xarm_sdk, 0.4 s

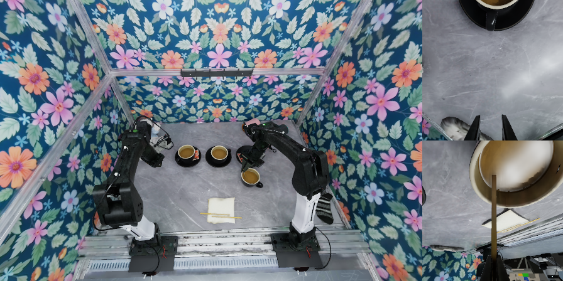R 292 -107 142, -31 39 -87, -78 -62 0, 5. L 317 308 173, 16 -12 -98, -61 -79 0, 21. Camera -126 67 876, 64 -2 -77, -2 -100 0
right.set_servo_cartesian([291.6, -107.0, 141.8, -180.0, 30.1, -51.6])
right.set_gripper_position(44)
left.set_servo_cartesian([316.9, 308.1, 173.1, 179.8, -11.5, -37.5])
left.set_gripper_position(186)

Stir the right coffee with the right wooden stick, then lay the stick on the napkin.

right.set_servo_cartesian([297.5, -122.6, 147.3, -180.8, 30.5, -52.1])
right.set_gripper_position(0)
left.set_servo_cartesian([317.0, 308.1, 173.2, 179.8, -11.5, -37.5])
left.set_gripper_position(194)
